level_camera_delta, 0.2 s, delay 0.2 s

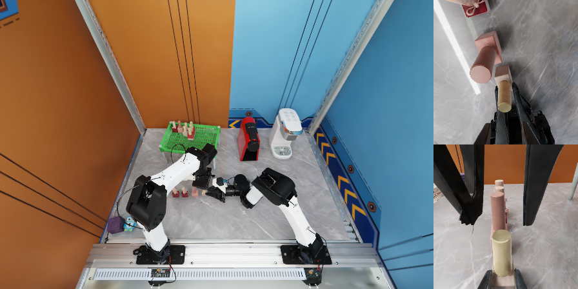R -51 861 400, -99 11 1, 1 2 100, 20. L -63 790 400, 7 100 1, 24 -3 97, 28. Camera 892, 0 77 64, 100 1 0

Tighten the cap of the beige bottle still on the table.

R500500500500500500480 L497527502498500506501
